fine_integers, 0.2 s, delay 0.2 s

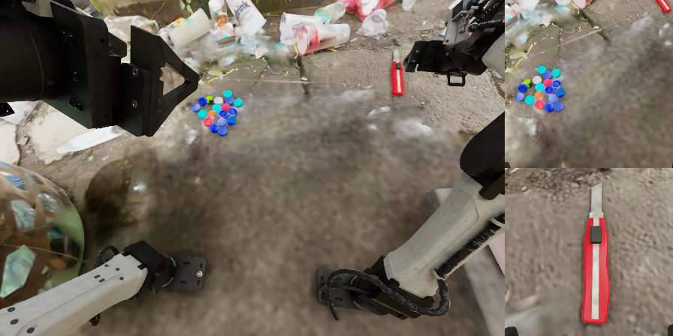R 575 -409 131, 69 -6 -72, -9 -100 0, 89. L 222 122 413, 68 -33 -66, -44 -90 0, 94. Camera 57 -2 557, 38 7 -92, 9 -100 -4
57498,-40865,13054,28831,-1378,11568,8926,22178,12169,41273,26311,-6073,12010,9400

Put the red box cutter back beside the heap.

done
